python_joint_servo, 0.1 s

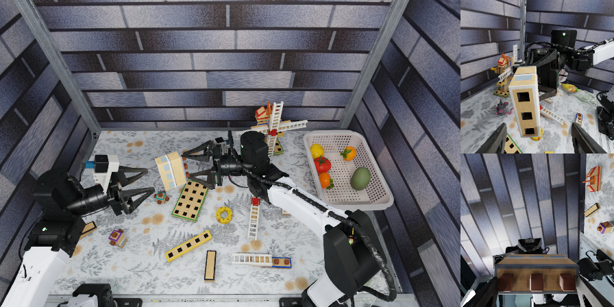R joints 33 90 67 18 -55 95, 300 50 314, 5 100 -6, -18 -5 -98, 77. L joints 0 47 45 -4 63 -1, 237 153 334, 44 -89 -5, -89 -45 11, 66. Camera -120 -59 874, 64 0 -77, 0 -100 0
right.servo_j([0.571, 1.577, 1.173, 0.313, -0.952, 1.666])
right.gripper.move(0.077)
left.servo_j([-0.005, 0.823, 0.779, -0.064, 1.099, -0.011])
left.gripper.move(0.066)

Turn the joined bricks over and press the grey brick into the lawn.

right.servo_j([0.583, 1.527, 1.147, 0.359, -0.931, 1.672])
right.gripper.move(0.035)
